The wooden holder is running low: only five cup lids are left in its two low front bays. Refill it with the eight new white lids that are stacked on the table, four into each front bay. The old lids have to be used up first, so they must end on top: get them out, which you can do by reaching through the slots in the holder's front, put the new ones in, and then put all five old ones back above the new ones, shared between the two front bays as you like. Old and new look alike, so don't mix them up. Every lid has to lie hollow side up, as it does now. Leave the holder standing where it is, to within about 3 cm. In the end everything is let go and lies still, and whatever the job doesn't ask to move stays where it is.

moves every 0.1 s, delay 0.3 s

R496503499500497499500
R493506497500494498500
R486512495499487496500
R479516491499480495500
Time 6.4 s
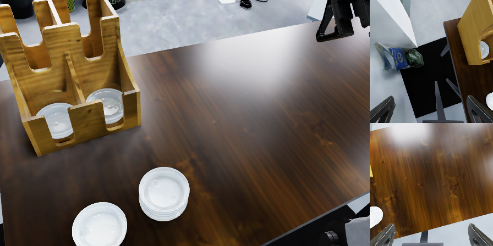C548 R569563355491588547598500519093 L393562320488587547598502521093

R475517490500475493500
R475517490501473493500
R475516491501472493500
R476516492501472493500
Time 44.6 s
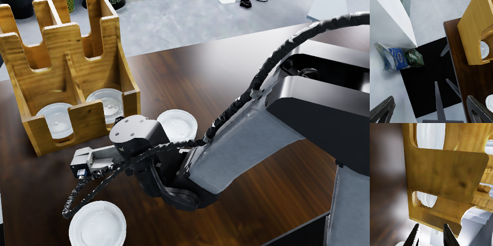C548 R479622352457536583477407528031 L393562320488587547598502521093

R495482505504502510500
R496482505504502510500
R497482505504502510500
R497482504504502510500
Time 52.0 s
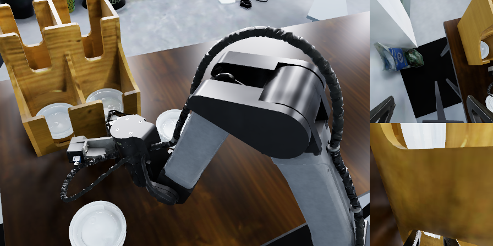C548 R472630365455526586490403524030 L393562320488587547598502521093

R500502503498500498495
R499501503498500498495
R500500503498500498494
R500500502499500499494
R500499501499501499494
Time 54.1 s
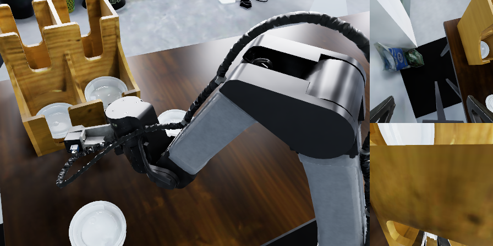C548 R472621365456531584485405527016 L393562320488587547598502521093

R505449489
R509459482
R515470471501501503500
R518477461501501504500
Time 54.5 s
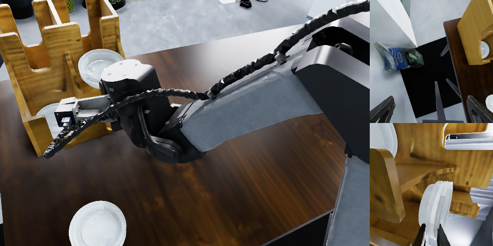C548 R472603365455530584486405527016 L393562320488587547598502521093

R520484461501502504500
R518486461501502504500
R518485461502502505500
R518486457502500505500
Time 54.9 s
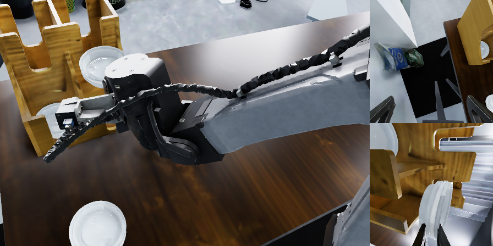C548 R475598359454531583484405527016 L393562320488587547598502521093

R515485468502501506500
R512486469501500506500
R510489467501500506500
R510492458500497505500
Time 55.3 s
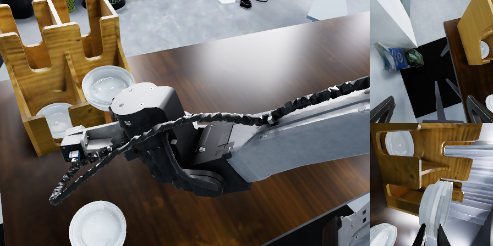C548 R480598344452533581480406527016 L393562320488587547598502521093

R509491468500499505500
R509491469500499505500
R510492467500499505500
R510495461500497504500
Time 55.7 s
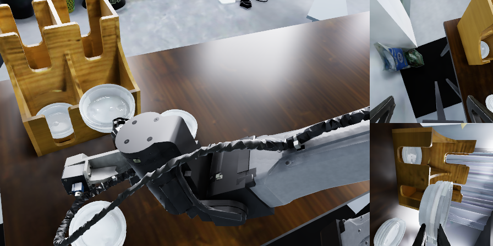C548 R481599334448534579478406526016 L393562320488587547598502521093

R510495459499497504500
R511495460499497504500
R511494467499499504500
R512495468499499504500
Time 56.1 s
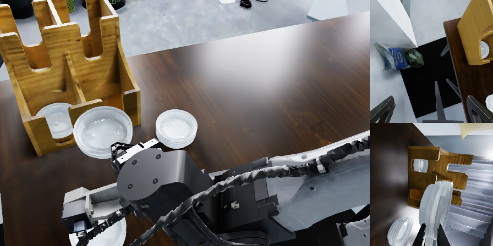C548 R482600320443535574475407525016 L393562320488587547598502521093

R511496466499499504500
R510494475499500505500
R510494476499500505500
R510494477499500505500
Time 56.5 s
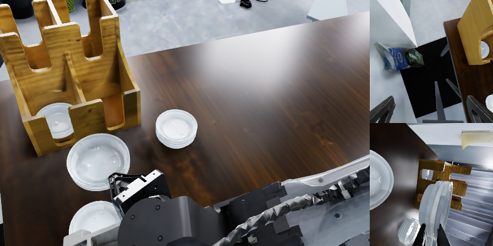C548 R483602309438537569472407524016 L393562320488587547598502521093

R508492480499501506500
R506496483499501506500
R504499488499502506500
R503500489500501506500
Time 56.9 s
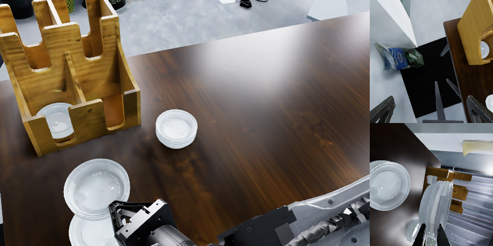C548 R484604299435539566468408524016 L393562320488587547598502521093

R502503493500502505500
R502503497500502506500
R501502498500503507500
R501499498500502507500
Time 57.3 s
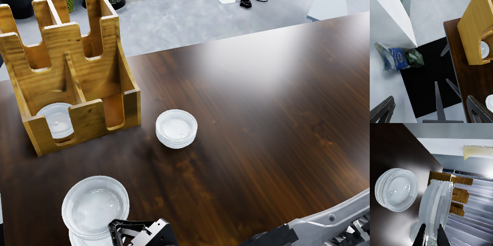C548 R485606293434540563467409523016 L393562320488587547598502521093

R499497499500502507500
R499497500499502508500
R499498500500502507500
R500498501500502507500
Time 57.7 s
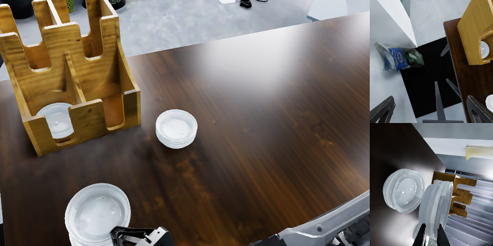C548 R485610292434541563466409523016 L393562320488587547598502521093

R499496501500502507500
R499493501500502507500
R500491501500502506500
R500491501500502505500
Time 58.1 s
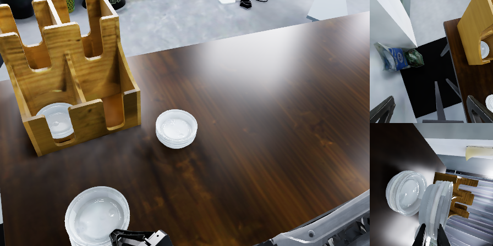C548 R485613292434540563467409523016 L393562320488587547598502521093

R501491501500502505500
R501491500500502505500
R501491500500502505500
R501491501500502505500
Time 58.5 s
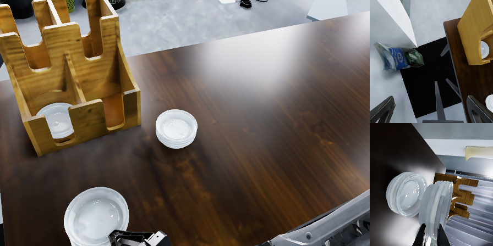C548 R485613292433540563468408524016 L393562320488587547598502521093

R501491501500502505500
R501491501500502505500
R501491501500502505500
R501491501500502505500
R501491500500502505500
R501491500500502505500
R501491501500502505500
R501491501500502505500
R501491501500502505500
R501491501500502505500
R501491501500502505500
R501492501500502505500
R500493500500501504500
R500496500
R500497499
R500498499
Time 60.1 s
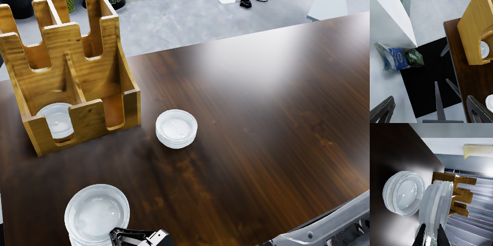C548 R485612293433538564470407524016 L393562320488587547598502521093

R500498499
R500498499
R499503500497500498500
R497508501495500496500
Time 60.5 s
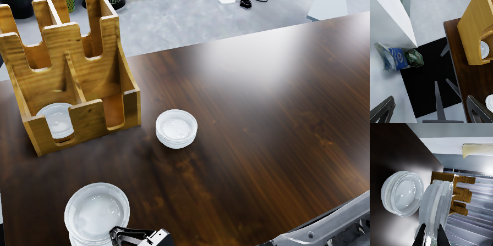C548 R485611293433537564472407524016 L393562320488587547598502521093

R494515502492500492500
R490520501488499489500
R490523501488499489500
R493526500490498489500
R497527498493498491500
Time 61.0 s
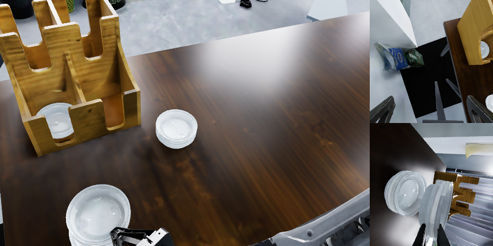C548 R485613293434541563469409527016 L393562320488587547598502521093

R497525498495498494500
R495518499496499496500
R493513501497499498500
R492509503497499499500
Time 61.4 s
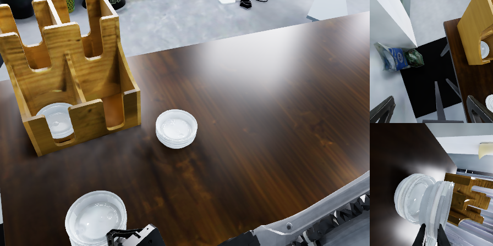C548 R483618294438550560463413534016 L393562320488587547598502521093

R491507504
R491507504498499498500
R491507504499498498500
R493509501501498499500
